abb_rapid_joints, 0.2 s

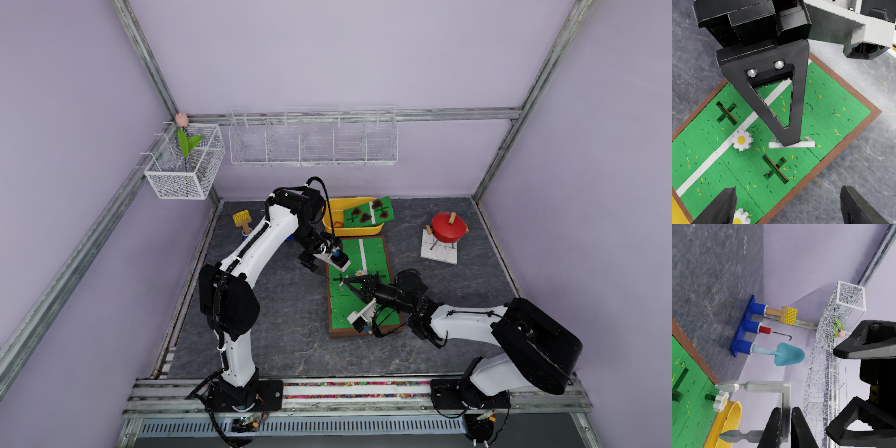R joints 44 86 27 50 -21 -103, 256 23 164, 43 89 -14, -9 20 98, 5. L joints -26 109 108 -87 35 108, 279 61 209, -23 -53 -82, -74 64 -21, 64. Camera -118 54 877, 64 0 -77, -1 -100 -1
T_ROB_R: MoveAbsJ [43.8,85.8,27.5,49.5,-21.2,-102.5], vmax, fine, tool0;
T_ROB_R: g_MoveTo 4.5;
T_ROB_L: MoveAbsJ [-26.1,108.5,107.9,-87.2,34.6,108.1], vmax, fine, tool0;
T_ROB_L: g_MoveTo 64.3;

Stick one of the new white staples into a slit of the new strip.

T_ROB_R: g_MoveTo 0.0;
T_ROB_L: MoveAbsJ [-27.5,107.2,102.9,-82.5,34.6,106.4], vmax, fine, tool0;
T_ROB_L: g_MoveTo 65.5;
